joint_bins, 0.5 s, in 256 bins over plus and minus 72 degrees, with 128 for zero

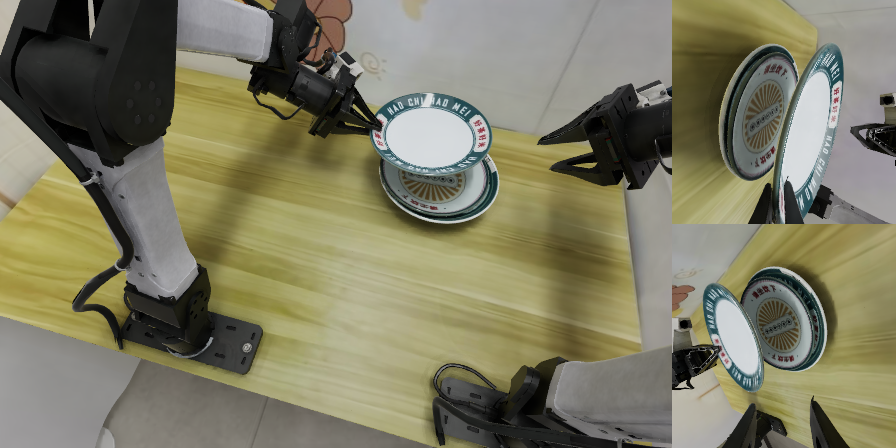R joints -15 87 75 -69 -38 18, 308 -202 184, 29 56 -78, -38 -68 -63, 36. L joints -6 106 69 -34 61 -23, 358 45 119, 7 -88 -47, 6 -46 88, 7. Camera -79 -13 551, 49 14 -86, 26 -97 0

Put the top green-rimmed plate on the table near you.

128 128 128 128 127 128 97 120 110 102 149 125 114 0
